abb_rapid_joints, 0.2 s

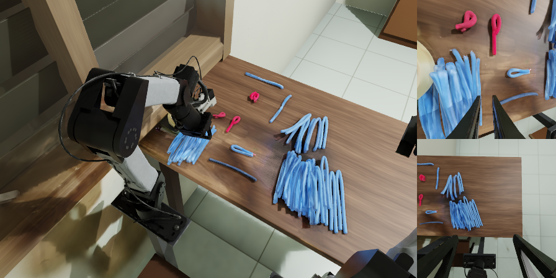R joints -12 76 97 -84 -7 -12, 270 -261 308, 48 2 -88, 2 -100 -1, 92. L joints 13 79 40 -35 23 3, 268 217 50, 34 -31 -89, 5 -94 35, 21. Camera -191 -83 734, 52 33 -79, 54 -84 0
T_ROB_R: MoveAbsJ [-12.4,75.6,97.3,-83.9,-6.9,-12.1], vmax, fine, tool0;
T_ROB_R: g_MoveTo 92.2;
T_ROB_L: MoveAbsJ [13.2,78.8,39.8,-34.9,22.6,3.3], vmax, fine, tool0;
T_ROB_L: g_MoveTo 20.6;

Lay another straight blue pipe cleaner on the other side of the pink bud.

T_ROB_L: MoveAbsJ [13.7,79.7,39.9,-34.7,24.1,3.5], vmax, fine, tool0;
T_ROB_L: g_MoveTo 19.4;
